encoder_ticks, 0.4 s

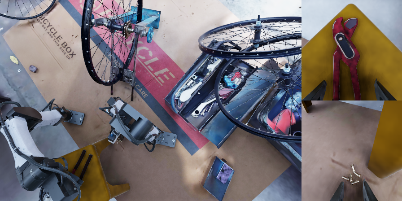R joints 65 95 33 -46 -49 -112, -47 -69 18, -77 16 -62, 20 98 0, 27. L joints -123 103 117 -93 28 66, -257 17 270, -48 11 -87, 20 98 1, 76. Camera 24 -340 1013, 16 15 -98, 22 -97 -11
2783,3129,2427,1526,1487,779,27,645,3224,3377,992,2365,2794,76

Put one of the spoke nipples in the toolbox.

2805,3158,2434,1551,1488,788,26,777,3196,3441,998,2371,2797,76
